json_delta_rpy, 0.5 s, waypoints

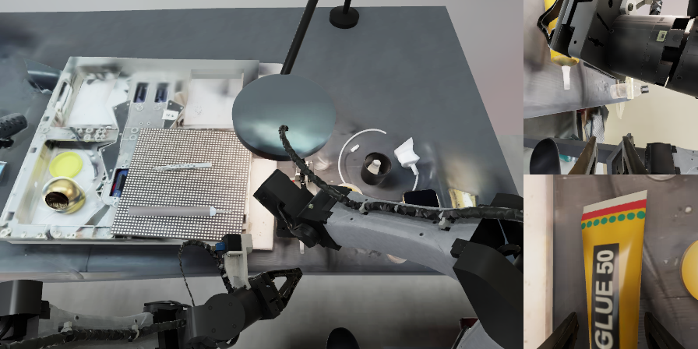R 282 -61 22, 43 -1 -90, -3 -100 0, 60. L 145 -35 92, 55 -77 -32, -7 -42 90, 24. Camera -1 4 710, 49 2 -87, 1 -100 -2

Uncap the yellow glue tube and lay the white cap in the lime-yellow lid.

{"right": {"position": {"x": -0.6, "y": -0.6, "z": -0.5}, "rotation": {"roll": 0.1, "pitch": 0.1, "yaw": 0.0}, "grip": 0.18}, "left": {"position": {"x": 0.0, "y": 0.0, "z": -0.1}, "rotation": {"roll": 0.1, "pitch": 0.0, "yaw": 0.0}}}
